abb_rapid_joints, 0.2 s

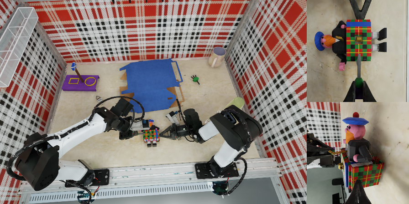R joints 26 98 16 42 -58 50, 182 -56 50, -2 94 -35, 7 -35 -93, 0. L joints -40 81 50 -42 20 46, 184 76 92, 0 -43 -90, -100 -1 1, 13. Camera -111 3 874, 51 -3 -86, -6 -100 0
T_ROB_R: MoveAbsJ [26.5,98.3,15.9,41.7,-57.9,50.3], vmax, fine, tool0;
T_ROB_R: g_MoveTo 0.0;
T_ROB_L: MoveAbsJ [-40.0,81.2,50.0,-41.7,20.0,46.0], vmax, fine, tool0;
T_ROB_L: g_MoveTo 12.6;

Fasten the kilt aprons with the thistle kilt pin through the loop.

T_ROB_L: MoveAbsJ [-41.1,82.9,47.3,-37.1,21.7,43.6], vmax, fine, tool0;
T_ROB_L: g_MoveTo 0.0;
